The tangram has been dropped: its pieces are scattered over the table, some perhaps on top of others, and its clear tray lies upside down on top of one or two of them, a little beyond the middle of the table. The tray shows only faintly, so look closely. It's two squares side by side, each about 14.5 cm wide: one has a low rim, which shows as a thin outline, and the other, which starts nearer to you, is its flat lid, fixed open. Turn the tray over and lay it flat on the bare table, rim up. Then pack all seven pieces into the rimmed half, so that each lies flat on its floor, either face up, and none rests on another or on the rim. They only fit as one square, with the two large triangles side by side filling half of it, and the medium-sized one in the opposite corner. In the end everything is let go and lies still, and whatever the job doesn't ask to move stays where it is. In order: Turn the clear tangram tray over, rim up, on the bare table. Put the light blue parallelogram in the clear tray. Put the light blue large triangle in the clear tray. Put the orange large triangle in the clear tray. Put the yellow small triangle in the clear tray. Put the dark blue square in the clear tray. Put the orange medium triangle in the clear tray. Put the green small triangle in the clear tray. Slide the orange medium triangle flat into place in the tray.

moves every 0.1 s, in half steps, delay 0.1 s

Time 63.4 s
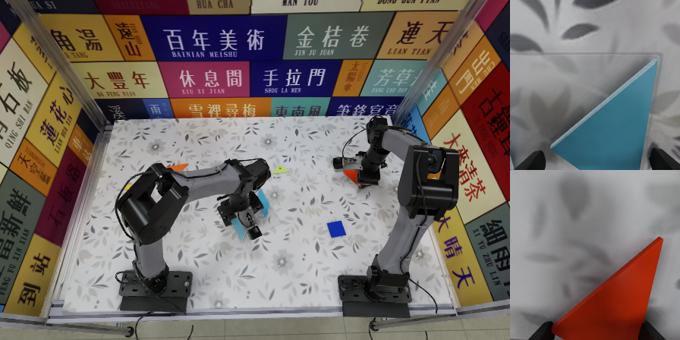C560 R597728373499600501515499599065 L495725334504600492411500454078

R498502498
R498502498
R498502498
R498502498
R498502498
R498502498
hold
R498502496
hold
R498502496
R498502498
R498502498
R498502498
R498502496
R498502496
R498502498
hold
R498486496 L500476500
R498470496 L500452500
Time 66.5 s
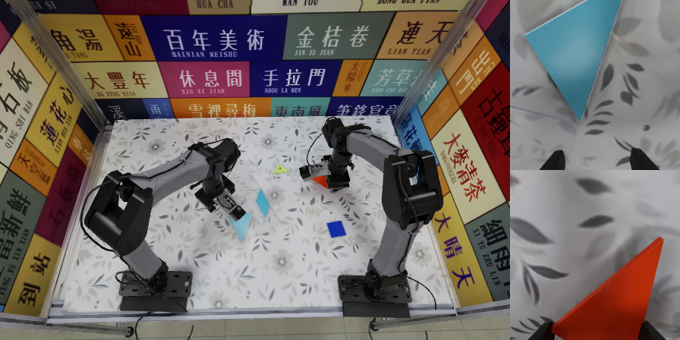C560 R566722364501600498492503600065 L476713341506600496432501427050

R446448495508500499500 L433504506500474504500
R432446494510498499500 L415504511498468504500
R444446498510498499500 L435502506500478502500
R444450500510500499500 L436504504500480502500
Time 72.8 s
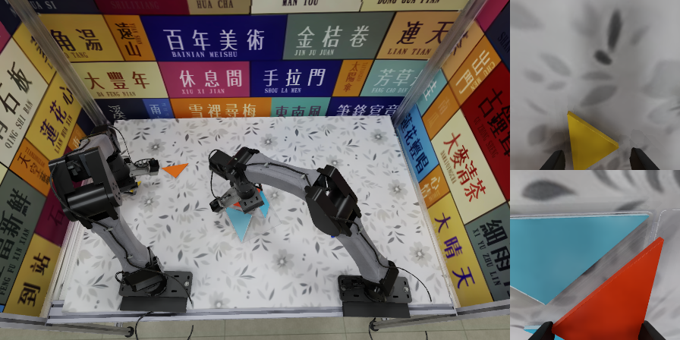C560 R499723348505600506458497591065 L402725362499600501538501408050

R502520496498496494500 L502502502
R498520496498496494500
R494520496498496496500
R492520493498496494500 L504500502
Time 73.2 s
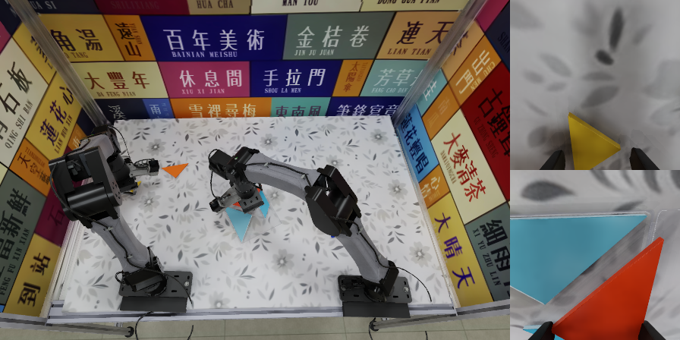C560 R499723348505600507458496591065 L402725363499600501537501407050

R493524492496496494500 L504500502
R495526490497496492500
R499526488495496492500
R505526488495496490500
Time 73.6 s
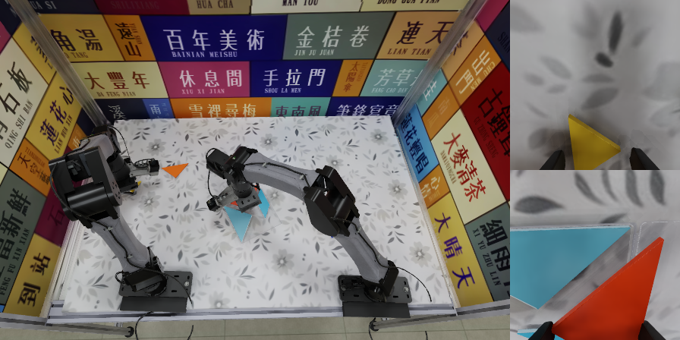C560 R496722349503600508457494590065 L402725363500600501537501407050

R507524486495496490500
R509524485495498490500
R511524485495498490500
R511526487495498490500
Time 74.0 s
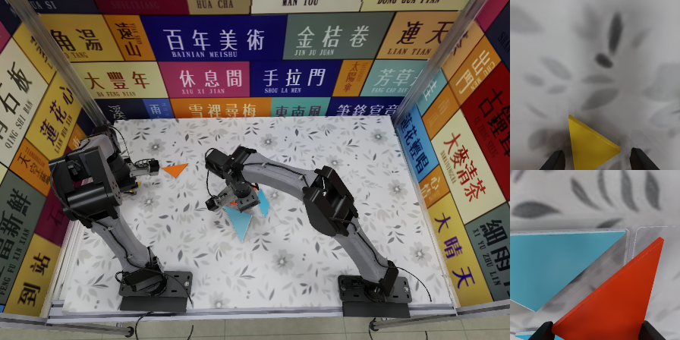C560 R496722349503600508457494590065 L402725363500600501537501407050

R511526487495498490500
R511522489495498490500
R509514491496498494500
R504504496
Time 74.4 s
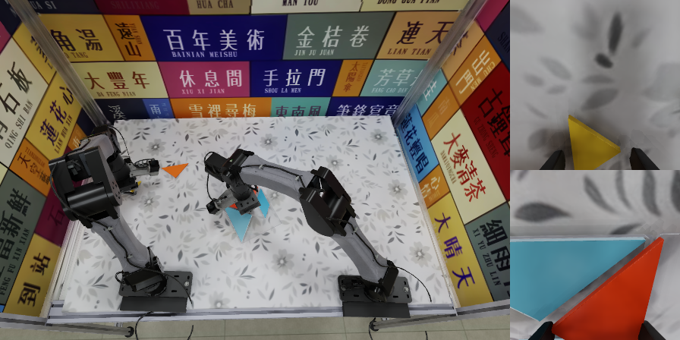C560 R497725347506600506456498590065 L402725363500600501537501407050

R504500498
R504500498
R504500498
R504502498
R504502498
R504502498
R504502498
R504502498
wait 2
R510488499 L500500500
R514476499500498496500 L500504502
R516474499 L500504502
R520466499 L500506502
R518460501 L500506502
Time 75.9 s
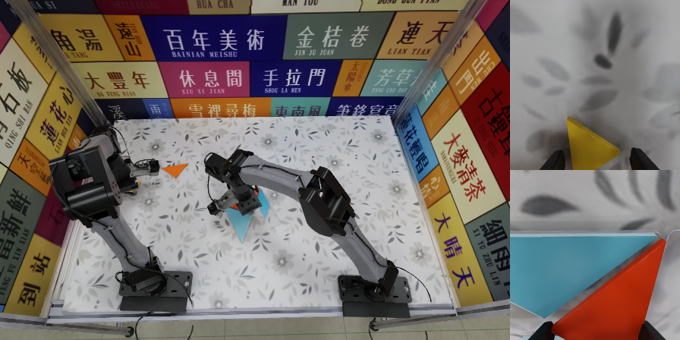C560 R498725347509599505456500590066 L402726363500600501537500407050

R512456505 L500504502
R506464506506498504500 L498506502
R499468508506498506500 L498508502
R497476510507498508500 L500508500
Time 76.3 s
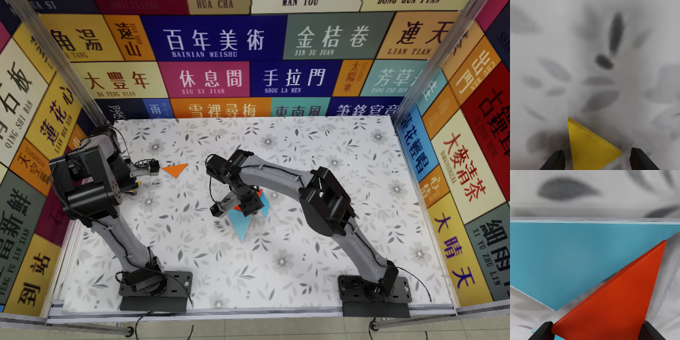C560 R501725345513599503456503590066 L402726363500600501537501407050

R495480512507500508500 L500510500
R493478512507500510500 L500508500
R487474515507500512500 L500508498
R487474515507500512500 L500506498
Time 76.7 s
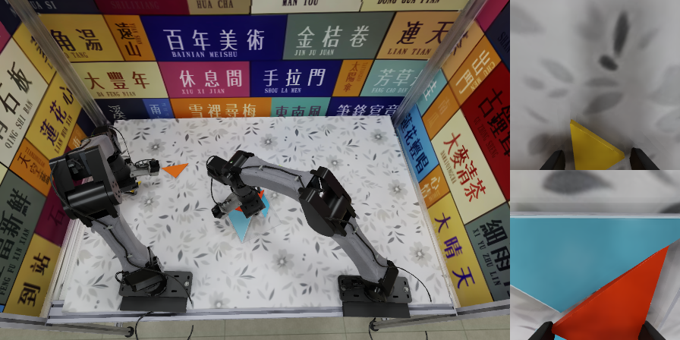C560 R502726345514599503455504589066 L402727363500600501537501407050

R487474515507500510500 L502506496
R487474513507500510500 L502506496
R487474513507500510500 L502506496500500500478
R487474513507498510500 L500506496498500498478
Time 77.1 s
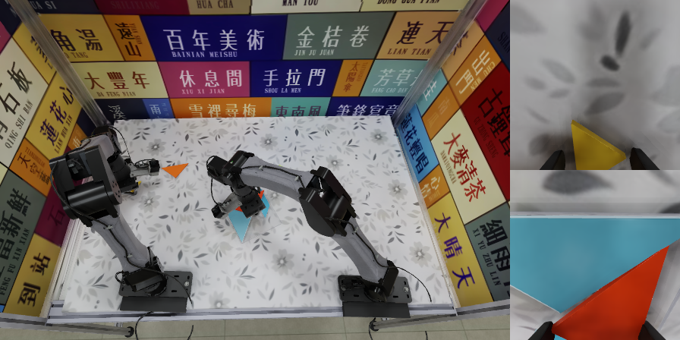C560 R502726345514599503455503589066 L402727363500600502537502407040

R487476513507498510500 L500504496498500498489
R489484509505500508500 L502504496498500498495
R496496506 L504504496498500498495
R500504504 L504504496498500498495
